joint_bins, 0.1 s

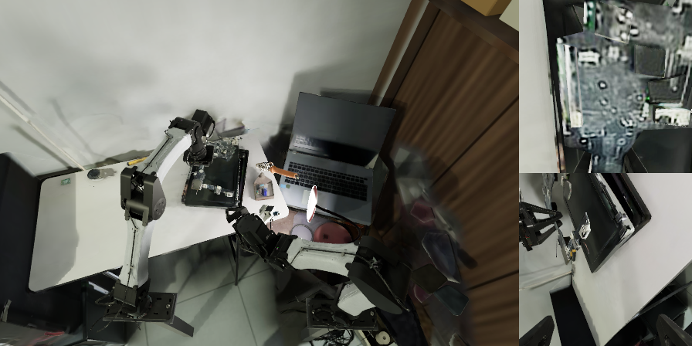R joints 62 86 41 12 18 100, 239 33 121, 64 57 -52, -38 -35 -86, 91. L joints -17 134 127 -72 -2 -15, 482 172 97, 20 -2 -98, -2 -100 1, 26. Camera -143 -48 948, 57 1 -82, 3 -100 1

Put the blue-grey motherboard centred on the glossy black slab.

128 128 128 128 128 128 244 128 128 125 131 128 128 20
